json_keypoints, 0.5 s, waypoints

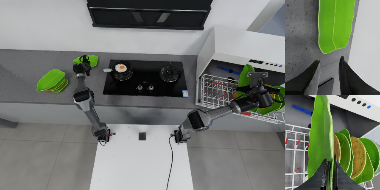R 183 -599 332, 62 -59 -52, -36 -80 48, 4. L 529 464 99, 77 12 -63, 63 5 77, 26. Camera -177 6 865, 48 0 -88, 1 -100 1
{"right": {"points": [108.5, -528.1, 394.3, 187.2, -589.0, 326.1, 178.5, -608.5, 337.9]}, "left": {"points": [437.4, 449.3, 174.8, 543.9, 464.9, 117.0, 514.7, 462.5, 81.1]}}

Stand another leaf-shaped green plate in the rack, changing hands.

{"right": {"points": [109.6, -557.6, 381.1, 188.8, -618.4, 313.8, 181.7, -634.6, 323.0]}, "left": {"points": [447.6, 465.4, 144.7, 553.2, 483.4, 86.1, 524.6, 478.5, 50.8]}}
